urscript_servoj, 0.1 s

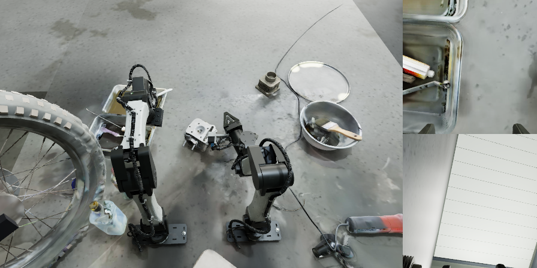R joints 5 99 25 76 -13 -104, 421 -101 178, 95 30 4, -11 22 97, 33. L joints 6 100 92 -61 2 12, 403 207 185, 36 -1 -93, -11 -99 -3, 59. Camera -190 20 968, 56 -1 -83, -3 -100 -1
servoj([0.0918, 1.7262, 0.4417, 1.3250, -0.2197, -1.8103]) # right
rq_move(164) # right
servoj([0.1045, 1.7526, 1.6139, -1.0705, 0.0433, 0.2089]) # left
rq_move(94) # left

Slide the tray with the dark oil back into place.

rq_move(162) # right
servoj([0.0813, 1.6931, 1.6044, -1.1197, 0.0716, 0.1714]) # left
rq_move(93) # left
